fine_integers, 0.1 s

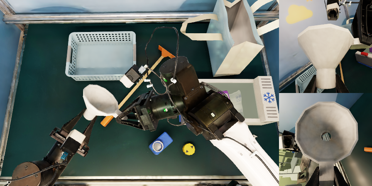R 242 47 340, -15 91 -40, 62 -23 -75, 21. L 248 144 318, 84 -54 1, -50 -78 -37, 30. Camera 150 -1 853, 29 1 -96, 0 -100 -1
24238,4685,33963,-18433,-7484,-2871,2147,24815,14360,31759,18786,-9710,21326,2989

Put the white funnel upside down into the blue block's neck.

24431,4662,33846,-18503,-7479,-2922,0,24799,14369,31789,18775,-9688,21329,0
